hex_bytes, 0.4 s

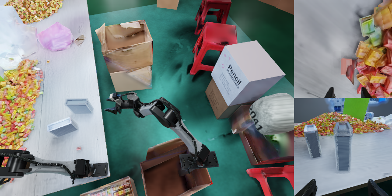R -271 892 492, -100 3 0, 0 2 100, 70. L -763 929 80, -2 100 1, -83 -2 56, 35. Camera 990, -2 86 52, 100 2 0

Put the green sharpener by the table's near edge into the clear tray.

8008008008008008003EAA6598F85E8007FD74D9CA
